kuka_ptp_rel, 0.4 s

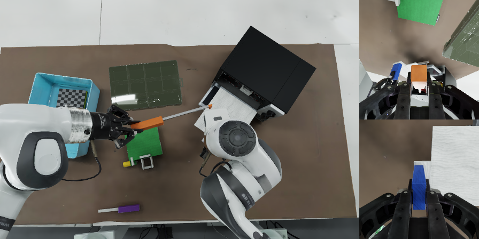R joints -10 3 43 -114 -5 116 -17, 476 -103 165, 0 -2 -100, 80 -59 1, 19. L joints -8 -7 -9 -120 -47 119 -102, 526 145 246, 6 -64 -76, 94 30 -18, 25. Camera 458 19 877, 14 -1 -99, -1 -100 1

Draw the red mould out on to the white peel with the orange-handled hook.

R: PTP_REL {A1 0.07, A2 -0.01, A3 -0.04, A4 0.10, A5 -0.01, A6 -0.12, A7 0.02}
R: GRIP(0.1)
L: PTP_REL {A1 -2.58, A2 2.72, A3 -3.42, A4 1.59, A5 0.57, A6 5.96, A7 -6.85}
L: GRIP(0.5)
